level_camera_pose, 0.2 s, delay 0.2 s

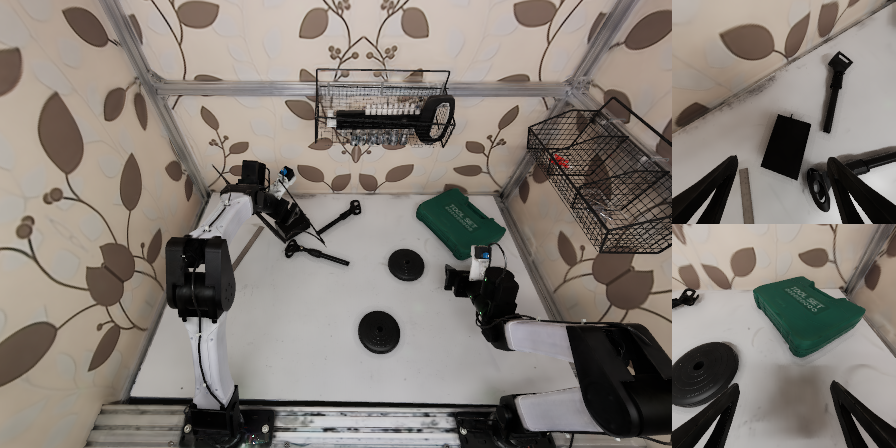R 363 722 423, 5 44 90, 100 0 -5, 93. L -164 670 619, 32 76 56, 82 7 -57, 93. Camera 802, 0 77 63, 100 0 0
R591680356505544590600500495093 L459668405532576556582507443093

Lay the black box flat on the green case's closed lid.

L462678409538584539572499431093
